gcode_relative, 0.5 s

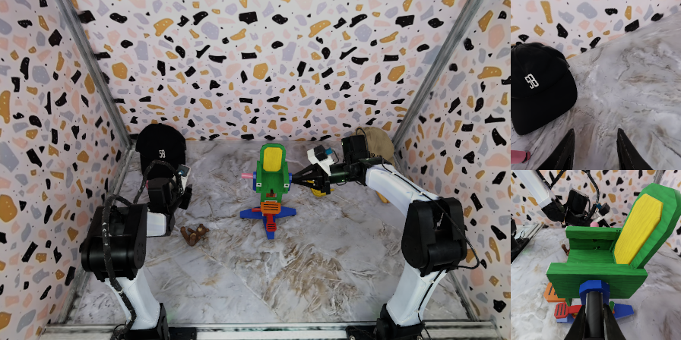R 387 -82 216, 4 96 -26, 100 -4 1, 13. L 466 293 82, 90 -16 -41, -27 -93 -24, 40. Camera -139 70 867, 65 -3 -76, -2 -100 3

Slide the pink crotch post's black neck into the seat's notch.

T1 G91 G1 X0.0 Y0.0 Z0.0 A0.0 B0.0 C0.0 S0.0
T2 G91 G1 X-3.5 Y57.8 Z-12.2 A-6.8 B4.6 C18.2 S40.3
